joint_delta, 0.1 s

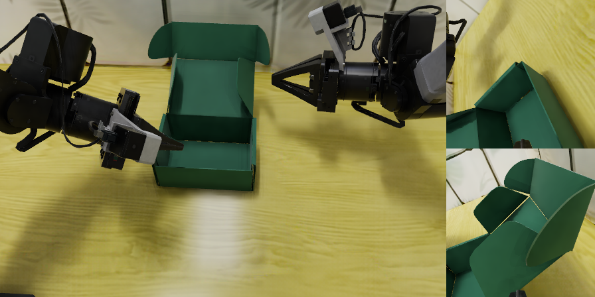R joints 10 113 45 44 -67 -5, 362 -84 113, 19 97 -15, 92 -23 -31, 0. L joints -25 84 29 11 51 88, 228 66 98, 8 -89 -45, -66 29 -69, 0. Camera -148 -21 514, 67 3 -75, 5 -100 0

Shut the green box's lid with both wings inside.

R484580595318439516500 L506545482546492503500
